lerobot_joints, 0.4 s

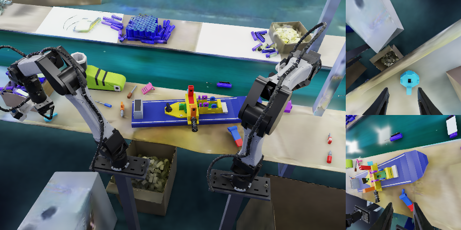R joints -29 82 72 -71 -35 -20, 281 -269 189, 40 43 -81, -1 -88 -48, 33. L joints 67 119 91 -64 0 -76, 152 572 40, -1 -3 -100, 60 80 -3, 46. Camera -579 -89 970, 66 12 -74, 19 -98 0
{"right_j1.pos": -29.4, "right_j2.pos": 81.6, "right_j3.pos": 72.5, "right_j4.pos": -71.2, "right_j5.pos": -35.0, "right_j6.pos": -19.6, "right_grip.pos": 36, "left_j1.pos": 66.8, "left_j2.pos": 119.3, "left_j3.pos": 90.6, "left_j4.pos": -63.5, "left_j5.pos": 0.4, "left_j6.pos": -76.4, "left_grip.pos": 49}

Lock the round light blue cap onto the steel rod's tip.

{"right_j1.pos": -29.4, "right_j2.pos": 81.6, "right_j3.pos": 72.4, "right_j4.pos": -71.2, "right_j5.pos": -35.0, "right_j6.pos": -19.6, "right_grip.pos": 36, "left_j1.pos": 66.5, "left_j2.pos": 120.7, "left_j3.pos": 87.9, "left_j4.pos": -57.0, "left_j5.pos": 0.0, "left_j6.pos": -77.3, "left_grip.pos": 50}
